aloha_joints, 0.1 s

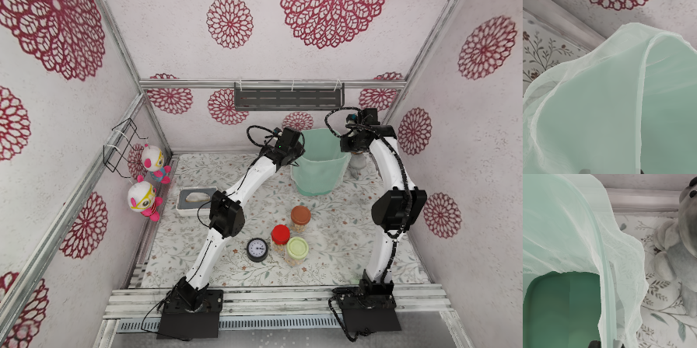R joints -2 121 129 -61 -7 -2, 534 -296 258, 60 9 -80, 7 -100 -6, 6. L joints -38 139 143 -39 -4 -62, 522 -93 246, 69 -46 -57, 12 -70 71, 22. Camera -137 76 901, 63 -2 -78, -2 -100 1
[-0.661, 2.427, 2.499, -0.685, -0.067, -1.087, 0.24, -0.033, 2.117, 2.246, -1.071, -0.114, -0.028, 0.07]

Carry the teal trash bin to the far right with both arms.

[-0.681, 2.454, 2.483, -0.576, -0.171, -1.063, 0.19, -0.052, 2.099, 2.157, -0.955, -0.162, -0.015, 0.00]
